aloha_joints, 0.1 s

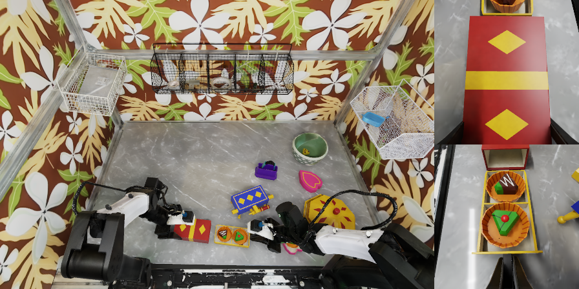R joints 38 74 13 10 -32 -33, 142 -74 21, 9 74 -66, 99 -12 0, 8. L joints -4 83 34 -43 34 93, 177 195 26, -8 -55 -83, -99 13 1, 73. Camera -117 59 888, 63 0 -78, 0 -100 0
[-0.076, 1.446, 0.599, -0.757, 0.600, 1.626, 0.79, 0.659, 1.289, 0.228, 0.177, -0.551, -0.578, 0.08]

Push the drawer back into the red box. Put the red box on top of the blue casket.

[-0.076, 1.446, 0.599, -0.757, 0.600, 1.626, 0.68, 0.703, 1.275, 0.222, 0.228, -0.518, -0.517, 0.00]
